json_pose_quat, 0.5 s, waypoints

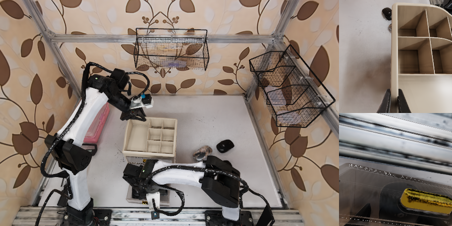R 91 24 49, -2 4 -100, -18 98 4, 73. L 334 63 278, -5 -63 -77, -100 7 0, 9. Camera -129 -58 883, 63 1 -78, 1 -100 -1
{"right": {"position": [0.091, 0.024, 0.049], "rotation": [0.009, 0.092, -0.996, -0.020], "gripper": 0.073}, "left": {"position": [0.334, 0.063, 0.278], "rotation": [0.247, 0.641, -0.690, 0.229], "gripper": 0.009}}

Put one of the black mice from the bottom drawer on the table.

{"right": {"position": [0.098, 0.014, 0.044], "rotation": [0.010, 0.077, -0.997, -0.006], "gripper": 0.070}, "left": {"position": [0.334, 0.064, 0.278], "rotation": [0.246, 0.640, -0.691, 0.229], "gripper": 0.003}}
